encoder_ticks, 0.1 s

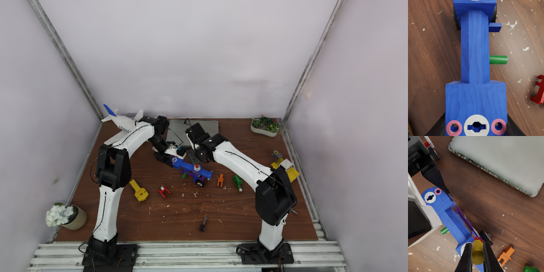R joints 39 104 90 -47 5 9, 360 -30 166, 43 23 -87, 48 -88 1, 14. L joints -19 133 117 -78 30 98, 383 84 81, -22 -45 -87, -91 43 1, 52. Camera -120 -53 896, 63 -1 -78, -1 -100 1
2486,3230,3071,1508,2100,2155,14,1828,3567,3375,1157,2385,3160,52

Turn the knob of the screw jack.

2467,3184,3019,1515,2084,2131,13,1828,3567,3375,1156,2385,3160,38
